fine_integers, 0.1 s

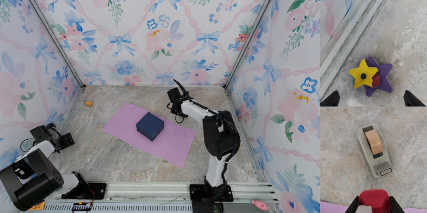R 430 -189 96, 50 -21 -84, -37 -93 2, 36. L 232 489 50, 49 28 -83, 51 -86 1, 84. Camera -115 -58 822, 62 0 -78, 1 -100 1
42965,-18881,9608,28482,-5368,8455,3627,23177,48854,4958,-27656,-7527,-8567,8377

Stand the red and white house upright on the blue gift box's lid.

42272,-15041,11187,28555,-4919,8956,3064,23822,49200,4450,-27693,-7279,-8775,8360
